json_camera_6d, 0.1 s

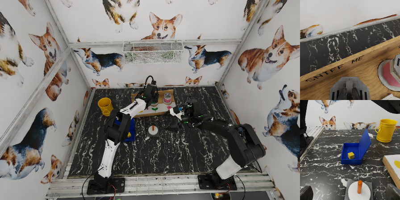R 91 128 810, -97 19 14, -6 -77 63, 90. L 28 -37 1024, 24 -21 95, 96 20 -20, 8. Camera 878, -1 -64 -77
{"right": {"position": [0.091, 0.128, 0.810], "rotation": [-0.223, -0.609, -0.761, -0.058, -0.771, 0.634], "gripper": 0.090}, "left": {"position": [0.028, -0.037, 1.024], "rotation": [0.153, -0.957, -0.246, 0.959, 0.204, -0.197], "gripper": 0.008}}

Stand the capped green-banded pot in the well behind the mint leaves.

{"right": {"position": [0.091, 0.128, 0.810], "rotation": [-0.223, -0.609, -0.761, -0.057, -0.771, 0.634], "gripper": 0.090}, "left": {"position": [0.029, -0.031, 1.030], "rotation": [0.134, -0.941, -0.311, 0.962, 0.200, -0.188], "gripper": 0.000}}
